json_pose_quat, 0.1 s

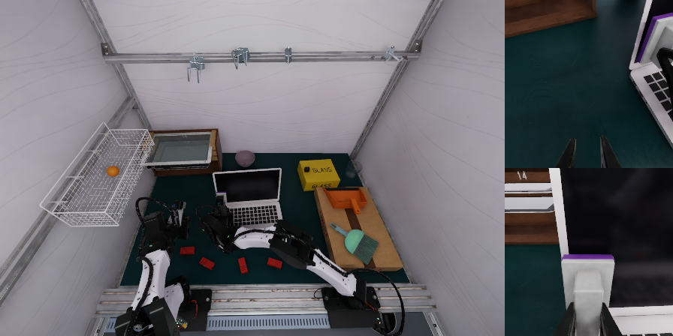R 364 190 87, 98 5 -20, 5 -100 -3, 20. L 280 329 103, 79 -18 -59, -26 -96 -5, 22. Camera -134 52 890, 66 0 -75, -1 -100 0
{"right": {"position": [0.364, 0.190, 0.087], "rotation": [0.026, -0.774, -0.008, -0.632], "gripper": 0.020}, "left": {"position": [0.280, 0.329, 0.103], "rotation": [0.038, 0.882, -0.129, 0.451], "gripper": 0.022}}

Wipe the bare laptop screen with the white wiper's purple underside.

{"right": {"position": [0.349, 0.188, 0.086], "rotation": [0.014, -0.775, -0.014, -0.631], "gripper": 0.000}, "left": {"position": [0.317, 0.349, 0.133], "rotation": [-0.094, 0.814, -0.245, 0.519], "gripper": 0.027}}
